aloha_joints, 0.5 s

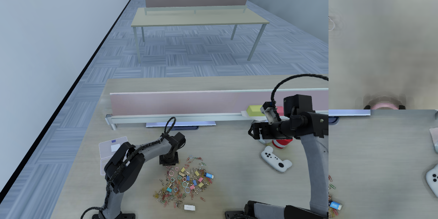R joints -13 76 98 -84 -6 -11, 272 -352 308, 48 0 -88, 0 -100 0, 93. L joints -45 117 81 -54 0 -47, 262 45 15, 0 0 -100, 3 -100 0, 27. Camera -70 63 839, 68 0 -73, -2 -100 -2
[-0.789, 2.035, 1.405, -0.938, 0.001, -0.817, 0.29, -0.221, 1.334, 1.715, -1.466, -0.109, -0.195, 1.00]

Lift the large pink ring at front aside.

[-0.780, 2.034, 1.422, -0.951, 0.005, -0.805, 0.22, -0.221, 1.334, 1.715, -1.466, -0.109, -0.195, 1.00]
